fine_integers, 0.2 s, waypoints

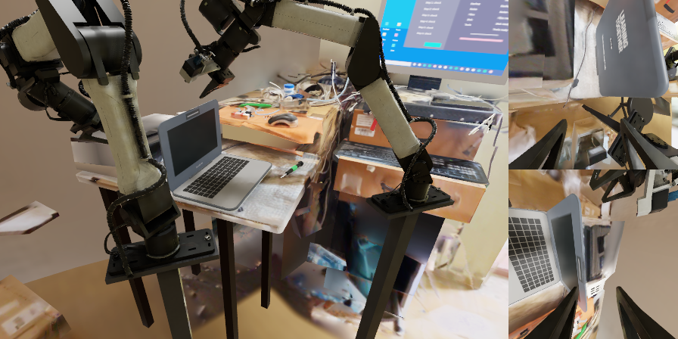R 293 185 273, 36 60 -71, 48 54 70, 52. L 247 383 172, 19 -62 -76, -65 -66 37, 72. Camera -446 256 421, 84 -26 -48, -30 -96 0
29323,18494,27286,9154,26182,11182,5187,24688,38261,17218,23865,-8164,5443,7172

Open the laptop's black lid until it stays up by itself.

29280,18403,27979,9017,26109,11360,5120,24678,38295,17213,23817,-8119,5417,7280
